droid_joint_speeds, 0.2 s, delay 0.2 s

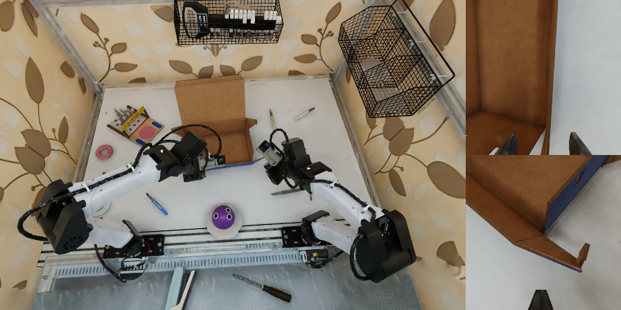R joints 20 59 28 -22 -14 -19, 241 -173 78, 47 44 -77, 69 -72 0, 0. L joints -48 81 58 -39 -7 40, 240 65 117, 38 -26 -89, -92 -11 -37, 44. Camera -141 -33 889, 48 -2 -88, -6 -100 -1

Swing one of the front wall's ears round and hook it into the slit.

[0.00, 0.00, 0.00, 0.00, 0.00, 0.00, 0.99, 0.03, 0.05, -0.09, 0.14, 0.03, 0.03, 0.52]
